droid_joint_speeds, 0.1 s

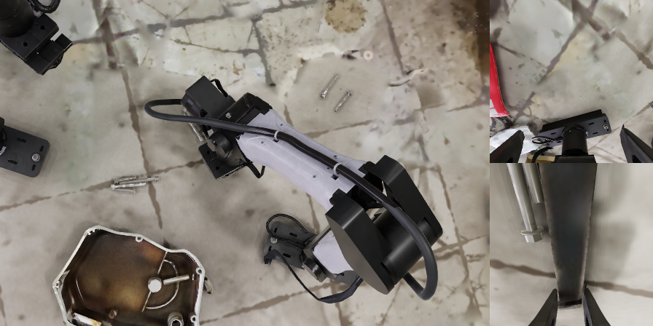R joints 62 98 52 -50 -1 13, 110 -95 16, -8 -9 -99, 75 -66 0, 22. L joints -18 66 60 -83 1 2, 156 259 163, 1 -1 -100, -35 -94 0, 91. Camera -20 -8 874, 16 -14 -98, 32 -93 18

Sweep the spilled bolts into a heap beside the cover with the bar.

[0.39, 0.14, 0.14, -0.01, -0.02, 0.16, 1.00, 0.00, 0.00, 0.00, 0.00, 0.00, 0.00, 0.00]
